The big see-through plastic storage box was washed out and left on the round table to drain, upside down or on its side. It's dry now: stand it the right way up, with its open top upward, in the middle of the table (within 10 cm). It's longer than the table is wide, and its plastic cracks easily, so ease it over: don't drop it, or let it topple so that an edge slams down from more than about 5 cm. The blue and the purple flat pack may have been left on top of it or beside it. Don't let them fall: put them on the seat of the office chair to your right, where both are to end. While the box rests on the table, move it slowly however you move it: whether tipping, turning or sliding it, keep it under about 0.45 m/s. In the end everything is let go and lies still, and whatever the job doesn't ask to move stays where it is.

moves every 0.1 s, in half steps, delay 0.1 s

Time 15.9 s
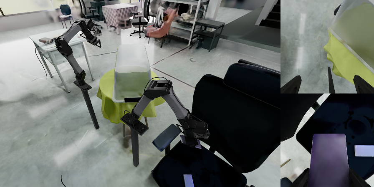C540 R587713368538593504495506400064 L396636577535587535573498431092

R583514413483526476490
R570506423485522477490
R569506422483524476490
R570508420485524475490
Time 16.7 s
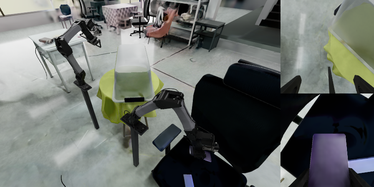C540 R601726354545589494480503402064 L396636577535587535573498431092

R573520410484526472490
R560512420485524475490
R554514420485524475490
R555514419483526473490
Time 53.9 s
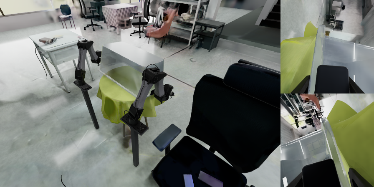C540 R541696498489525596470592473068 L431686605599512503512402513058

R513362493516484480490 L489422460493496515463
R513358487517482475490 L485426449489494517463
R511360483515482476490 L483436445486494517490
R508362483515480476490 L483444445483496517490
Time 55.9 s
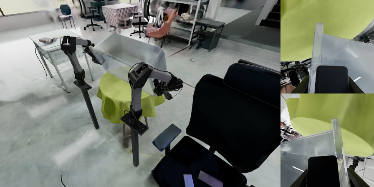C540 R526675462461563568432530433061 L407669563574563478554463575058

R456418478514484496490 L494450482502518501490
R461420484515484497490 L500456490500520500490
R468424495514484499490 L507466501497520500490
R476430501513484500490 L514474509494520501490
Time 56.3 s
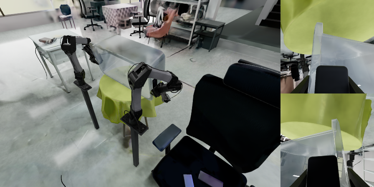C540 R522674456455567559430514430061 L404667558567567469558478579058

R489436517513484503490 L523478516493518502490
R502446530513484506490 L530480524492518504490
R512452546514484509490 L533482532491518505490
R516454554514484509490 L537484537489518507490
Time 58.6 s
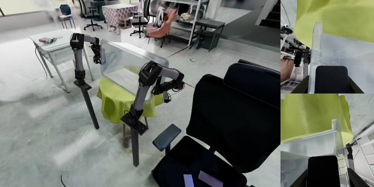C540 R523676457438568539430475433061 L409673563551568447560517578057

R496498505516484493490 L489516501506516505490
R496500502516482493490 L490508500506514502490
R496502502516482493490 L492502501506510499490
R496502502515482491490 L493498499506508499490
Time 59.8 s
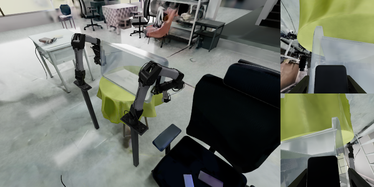C540 R523675458438568540429473435078 L407676563545571446567513573076

R497498500521476486500 L496498489491492505500
R499496502523476485500 L497498487489490507500
R499496502523476485500 L497498487489490507500
R500496500521478486500 L497498487489490507500
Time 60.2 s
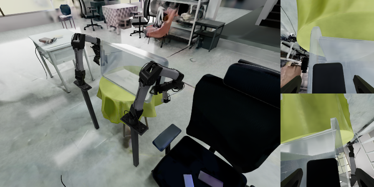C540 R523676458437567539429472435091 L408676564545571446568511572091

R500496500520480488500 L497498487491492505500
R500496500517482488500 L498496490492494504500
R512496492513492490500 L490496502496492502500
R523496485512500492500 L483494512497488500500
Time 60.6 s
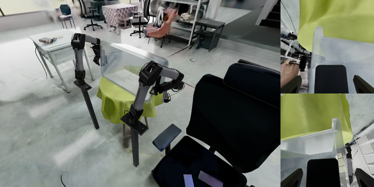C540 R523676458437567540431476431091 L407676563545571446566515574091

R545494467510512488500 L463494529503480497500
R565490452511524480500 L448492542509474495500
R551490462509518482500 L459492531509482495500
R542482470511510468500 L470490527525492492500
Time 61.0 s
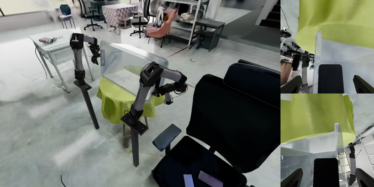C540 R529676454443567547425480437091 L401675568551572452556514582091

R536476478512502453500 L479490526536502491500
R539468480514500442500 L479488532550508489500
R548466479512500435500 L478488546561510488500
R549466483510498434500 L479494555570514490500
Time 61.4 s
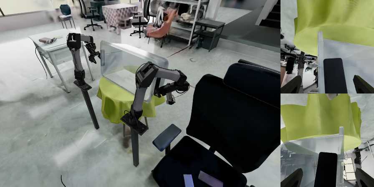C540 R532672450457574551420495440091 L397671569555574461553505585091

R551468485510498434500 L481498565574516491500
R550462486510498434500 L482500576580516493500
R551456485510498431500 L483498584586518495500
R547448487511498429500 L484494590588518496500
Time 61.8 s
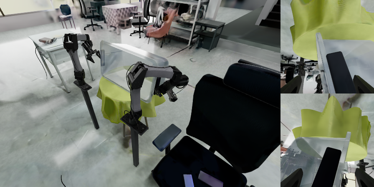C540 R537666448481581555422522441091 L393667568557579476556485582091

R544442487512498428500 L484490593591518499500
R536434488514498429500 L484486595591518499500
R530426488515498427500 L483480597591518502500
R519420489518498427500 L482474599593518503500
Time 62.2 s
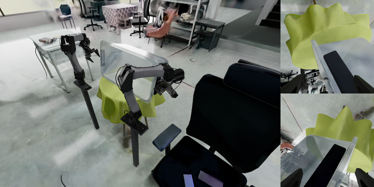C540 R537659446501581559429542443091 L391665570557582492559467574091

R510416490518496427500 L482468599593518506500
R499414492519494428500 L482464596595518507500
R489410494522492428500 L483456597593518509500
R501432498518492443500 L489464594579514507500
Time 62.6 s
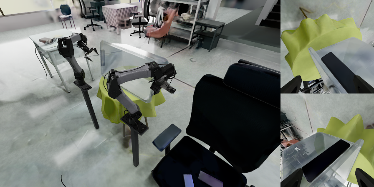C540 R533649443522573565443564448091 L388662572556582510563450560091

R490432502520490444500 L489460594581514509500
R481430505521486442500 L488456591582512510500
R483436505519486448500 L488456588578512509500
R469428506521484440500 L488442588582512510500
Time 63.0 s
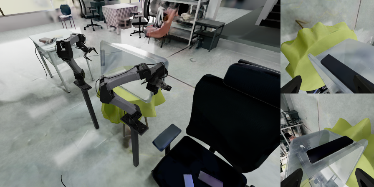C540 R527643442533563570456576452091 L387660573555580522566442547091

R460430509522482438500 L486438587586512511500
R472444509517484447500 L489446584576510510500
R478442511517480441500 L489436581582512513500
R481444513516478436500 L490428579587512514500
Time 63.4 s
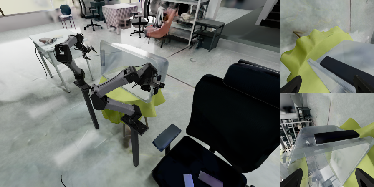C540 R518638442539551577473586457091 L385657573555577534568436535091

R485448516515476427500 L491424572594514514500
R486442520514472419500 L490416566600514514500
R502442523511472416500 L494412562601514515500
R514444521510472415500 L499410556601516515500
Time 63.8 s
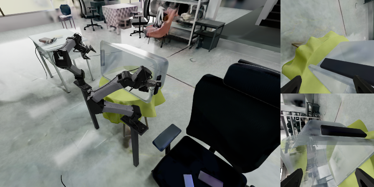C540 R514637443541539583493592461091 L384655571554569548572432517091

R522444523508474411500 L506412546602518513500
R530444524506474407500 L511414537602520511500
R534448525503474404500 L518416532602524511500
R537446525502474402500 L526412529602526511500
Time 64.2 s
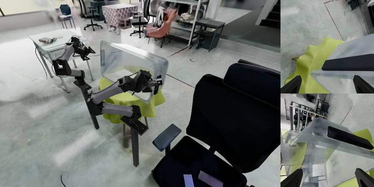C540 R517639446540527587518591463091 L384654568555557562574433495091

R537450525501474400500 L532412531601530509500
R537452525499476399500 L536412529602532511500
R538458523499476399500 L538410533603532509500
R541464523498478401500 L540406533605532510500
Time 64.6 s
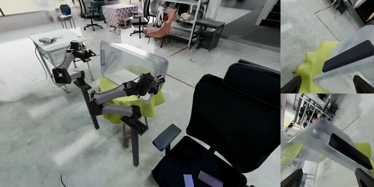C540 R523641449537518591545582466091 L387657566560544567575439473091

R536472522498480401500 L543402532606532509500
R529474518497480399500 L544398531609532508500
R517474517498480398500 L546396529610532507500
R511472514498482398500 L547394525610530504500
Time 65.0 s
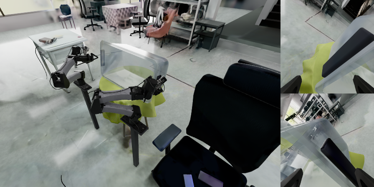C540 R530646452532510594570564469091 L392661567569530566571452448091

R505466509501486413500 L536386522598522502500
R499462507501488419500 L533382514595520500500
R495462506502490422500 L528380510593518496500
R495470506499490428500 L528390507591516496500
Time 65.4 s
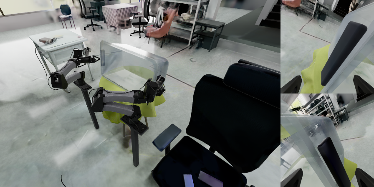C540 R531649454528504596585545473091 L397661568575520563566465434091

R495474503500492433500 L529394503585516497500
R493472505502492437500 L526388500583514495500
R490474502501492439500 L521388499580512493500
R490474502501492442500 L520394498579510492500
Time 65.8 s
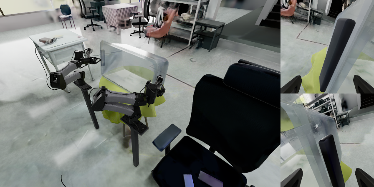C540 R531651454526502596591534475091 L400662567578515560562473426091

R490470502501494444500 L518394497574510491500
R492468501502496453500 L513392497570508490500
R494466501503498458500 L507390501566504489500
R494464501502498463500 L506392499561504488500
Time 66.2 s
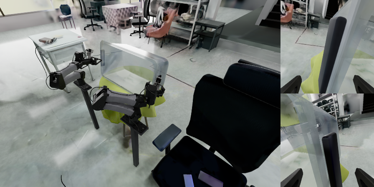C540 R530651454524500597594524477091 L401662567580510559559480422091

R496468499502498466500 L506398499557504490500
R496468499502498468500 L504400498557504490500
R496470499503498471500 L504404498553502489500
R498476499503500477500 L504410498547502489500
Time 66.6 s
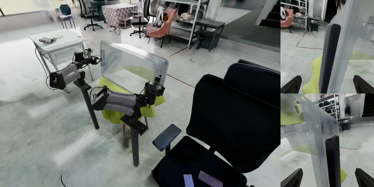C540 R529650455523498597596518478091 L402659567581506558559485420091

R498482499503500484500 L503420500542500490500
R501488498500502490500 L501426498536500491500
R501494498 L500434500532500490500
L499440502528498491500
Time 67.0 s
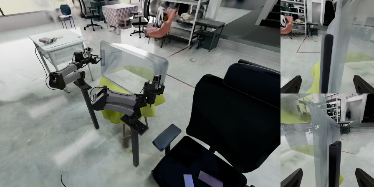C540 R529647455522496597597510478091 L402655567582500558558491419091

L499448502525498492500
L497456500519498492500
L498464499515500494500
L498474499511500496500
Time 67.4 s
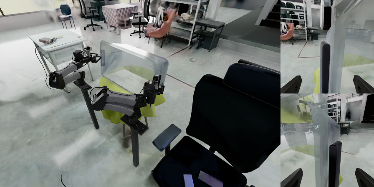C540 R529647455522495597597509478091 L402650568582494557557496418091

L498482499507500498500
L498490499
L500494500
hold
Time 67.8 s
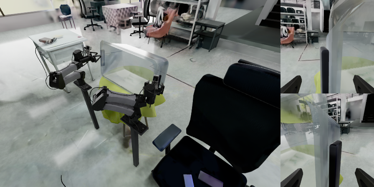C540 R529647455522496597597510478091 L402649568582492557557498418091

R502496501
R502496501
R502494501
R503494500
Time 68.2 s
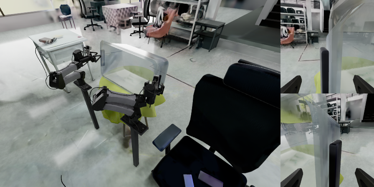C540 R529647455522496597597511478091 L402648568582491557557498418091

R503496500
hold
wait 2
R504500508 L508504506
R506502518 L517506514497500500500
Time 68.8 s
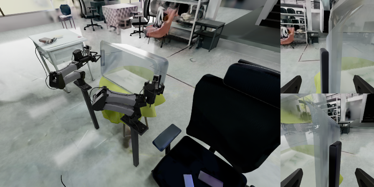C540 R529647455522496597597510478091 L402648568582491557557498418091

R509500530503502500500 L528506520
R512496533 L528498525
R514490527502506494500 L521488528507494495500
R515486520503506493500 L513480526509492495500
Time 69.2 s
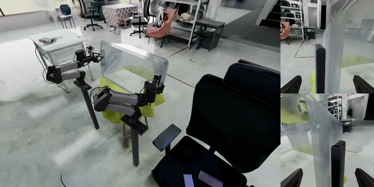C540 R529649460521497598597514480091 L408652569584497554553494416091

R513482516503506490500 L508474522512490494500
R511484514503504490500 L509472515512492494500
R509484515503504490500 L509472515512494494500
R506484515505502491500 L507476516509492495500
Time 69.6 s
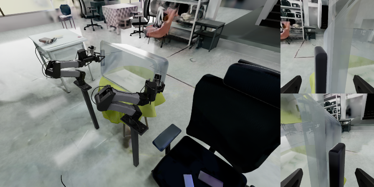C540 R531649462522498597597514478091 L411652572584497554554494416091

R506484515505502491500 L509480518509494495500
R504482511505502491500 L508478512509494495500
R503482505505502491500 L501478508509494495500
R500480503505502491500 L496474505511494496500
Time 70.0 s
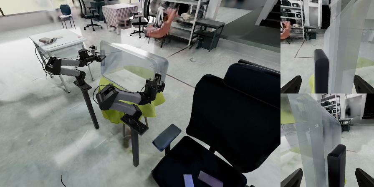C540 R532649465523498597596515477091 L413652573584497555555494416091

R499482502505500491500 L495476503509494495500
R499482502505500491500 L495478503509494495500
R499484502505500491500 L496482502508496496500
R497486500503500493500 L496486502508496496500
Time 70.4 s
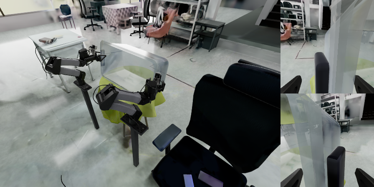C540 R532649465524497597596513477091 L413651574583495556556495417091

R497490500 L497492500
R500496500 L497496500
hold
L500506500
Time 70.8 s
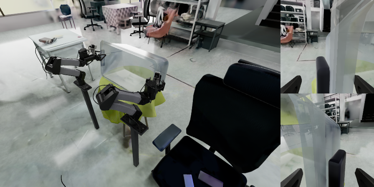C540 R532647465524495597597511477091 L412649575582492557557497418091

L500508500
L500508500
L500506500
L501506498
L501506498
L500506500
L500508500
L500506500
L500506500
L500506500
L500506500
L498504499
L498504499
L500506500
L500506500
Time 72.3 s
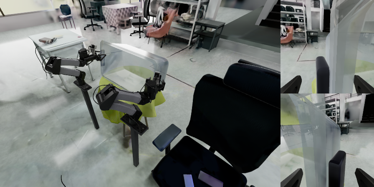C540 R532647465524495597597511477091 L412649575582493557557497418091

hold
hold
hold
R499502502500498500460 L500500500499502502460
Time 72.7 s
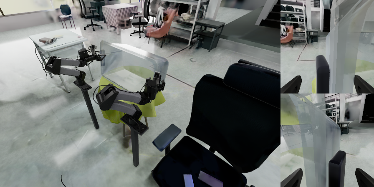C540 R532647465524495597597511477091 L412650574582493557557497418091

R500502500500498500460 L500500500499502502460
R497500500500498500460 L501500498499502502460
R500500500500500500464 L501500498499500502468
R500500500500500500465 L499500502497498500476
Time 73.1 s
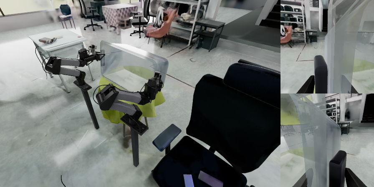C540 R532647465523495597597511477055 L413650574583493556556497417045

R500500500500500500465 L500500503497498500476
L499500504497500500476
L497500503
L499500502
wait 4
R503494503 L502492507
R507488508496500502490 L505486509496498502490
R513464516 L510454516499500502490
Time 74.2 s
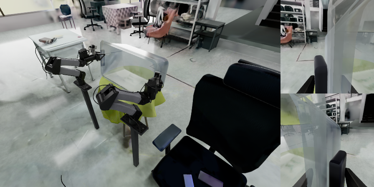C540 R532647465523496597597511477055 L413650574582493556556497417045

R518440522493500499490 L518426522
R520424526492498504490 L523406529498500506490
R519414528488498508490 L523392529494500508490
R513414526486498511490 L517394527491500511490
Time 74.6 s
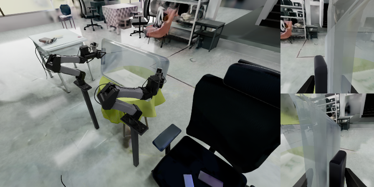C540 R535642470524506597596516476055 L416645578582504557557494418045

R507414523483496512490 L512398523487500513490
R502420517481496513490 L503404518486500514490
R496422515482496516490 L497406516485500516490
R487430510482494516490 L490414510485500516490
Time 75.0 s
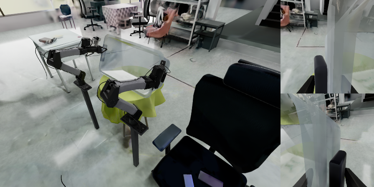C540 R537636473522524595593525472055 L417640581580524555558489419045

R482434509483494517490 L485420506485500516490
R477430510485492516490 L479418504485502516490
R474426510485492516490 L476412504486502517490
R473414514486490514490 L473402504487502516490
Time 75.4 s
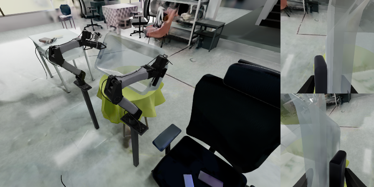C540 R536633474517541590589532468055 L415637581575542551561486422044

R473402517487488513490 L473392504489504514490
R474406520490488512490 L478398505490504512490
R476412520494490511490 L484404507492504509490
R481436521496490512490 L488430508492504509490
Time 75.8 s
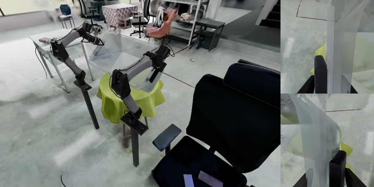C540 R532627476508559580584539463055 L409632581566562542564482426044

R482456522494490513490 L490452510490502510490
R489478527493490518490 L494474513487502510490
R492488529492492519490 L497486516484502510490
R496494533492492519490 L505492522485500509490
